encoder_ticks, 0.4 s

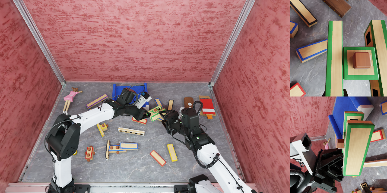R joints 18 56 40 -11 -20 80, 298 -150 216, 69 58 -44, -34 -28 -90, 57. L joints -37 113 86 -19 33 -2, 360 -80 142, 14 -78 -62, -78 -47 41, 15. Camera -126 -62 893, 64 0 -77, 0 -100 0
2248,2689,2500,1920,1817,2960,57,1628,3338,3029,1832,2420,2023,15

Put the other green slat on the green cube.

2238,2680,2487,1871,1811,2945,57,1626,3478,3211,1668,2465,2302,0
